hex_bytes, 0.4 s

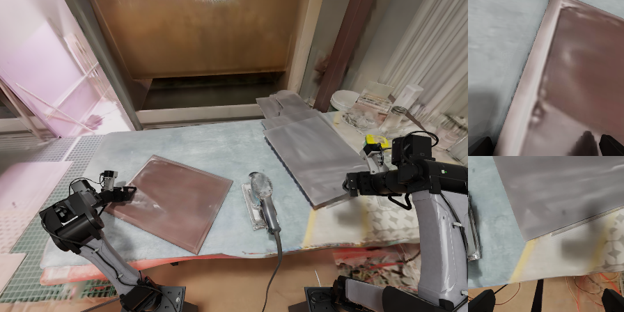R 389 522 324, 1 88 48, 100 -1 -1, 92. L -551 800 493, 28 60 75, 96 -24 -16, 92. Camera 825, -2 75 66, 100 2 0

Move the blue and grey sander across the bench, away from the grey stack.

8008008008008008000009CB6F06F388A888893000
